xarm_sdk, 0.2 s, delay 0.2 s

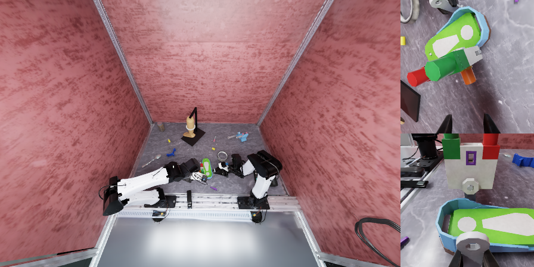R 195 -65 45, -9 96 -24, 99 10 1, 18. L 153 91 139, 39 -30 -87, -84 28 -47, 31. Camera -130 52 873, 64 0 -77, 1 -100 1
right.set_servo_cartesian([195.2, -65.0, 45.2, 177.0, -75.8, 98.7])
right.set_gripper_position(163)
left.set_servo_cartesian([153.2, 91.3, 138.6, -151.6, -8.2, -112.8])
left.set_gripper_position(286)

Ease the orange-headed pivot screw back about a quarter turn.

right.set_servo_cartesian([195.3, -65.0, 45.1, 177.2, -75.8, 98.5])
right.set_gripper_position(0)
left.set_servo_cartesian([162.0, 83.5, 121.6, -140.1, -19.1, -106.8])
left.set_gripper_position(295)
